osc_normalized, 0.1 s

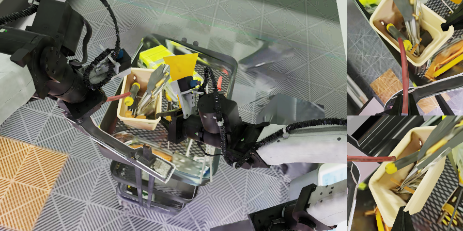R 316 -41 88, 65 58 -49, 37 -81 -46, 0. L 346 102 166, 21 -33 -92, -93 -37 -8, 9. Camera 49 76 639, 42 -24 -88, -27 -95 13

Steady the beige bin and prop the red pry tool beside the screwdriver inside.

[0.000, 0.000, -0.005, 0.000, 0.000, 0.000, 1.00, 0.002, -0.032, -0.025, -0.007, -0.008, 0.096, 1.00]
